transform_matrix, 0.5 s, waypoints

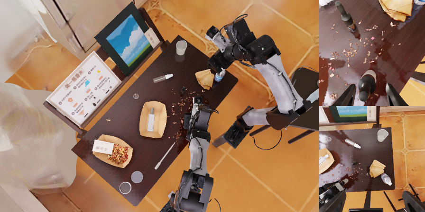R 273 -278 303, 47 -2 -88, -3 -100 1, 92. L 203 -104 53, 38 -43 -82, -78 -63 -2, 49. Camera 128 215 1230, 18 -20 -96, -75 -67 0
right matrix: 0.882 -0.031 0.470 0.273 -0.024 -0.999 -0.021 -0.278 0.470 0.008 -0.882 0.303; gripper: 0.092
left matrix: 0.508 -0.775 0.376 0.203 -0.645 -0.631 -0.431 -0.104 0.571 -0.023 -0.820 0.053; gripper: 0.049

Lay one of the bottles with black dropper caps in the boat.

right matrix: 0.882 -0.032 0.470 0.273 -0.024 -0.999 -0.021 -0.278 0.470 0.007 -0.883 0.303
left matrix: 0.512 -0.764 0.392 0.215 -0.616 -0.645 -0.453 -0.111 0.599 -0.009 -0.801 0.061; gripper: 0.050
